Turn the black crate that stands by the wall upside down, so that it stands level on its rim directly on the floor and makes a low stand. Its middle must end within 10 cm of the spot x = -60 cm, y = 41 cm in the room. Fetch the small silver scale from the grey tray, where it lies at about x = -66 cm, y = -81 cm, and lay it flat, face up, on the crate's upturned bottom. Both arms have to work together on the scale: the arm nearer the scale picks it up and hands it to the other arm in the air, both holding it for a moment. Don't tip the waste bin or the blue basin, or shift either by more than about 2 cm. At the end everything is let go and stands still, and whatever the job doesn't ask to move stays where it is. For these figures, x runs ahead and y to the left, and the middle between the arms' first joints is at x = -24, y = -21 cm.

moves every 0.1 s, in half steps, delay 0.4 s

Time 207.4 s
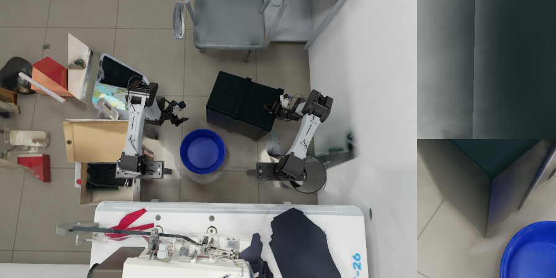C581 R466811341568567529543496410088 L590827353432562539559578480092

L448410566500516550500
L438404558498514552500
L428402553496512554500
L420402553496508554500
L418406547496508552500
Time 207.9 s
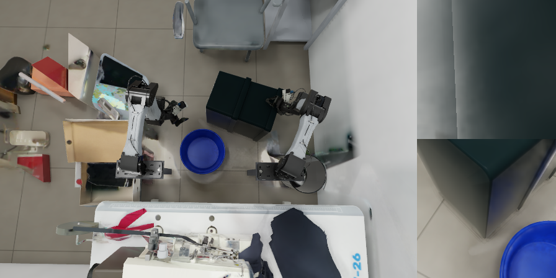C581 R466811341568567529543496410088 L593828361434562542559578478092

L418408541498506552500
L416410535496506552500
L408410533494504554500
L394408533492500556500
L384408535492498558500
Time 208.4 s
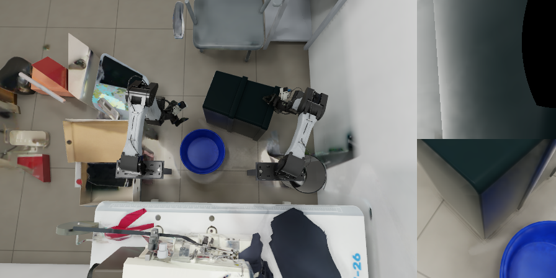C581 R466811341568568529543497410088 L588825364435562545558578477092

L386410539494496558500
L390412541494496556500
L394416541494494556500
L500500500500500500500
L500500500500500500500
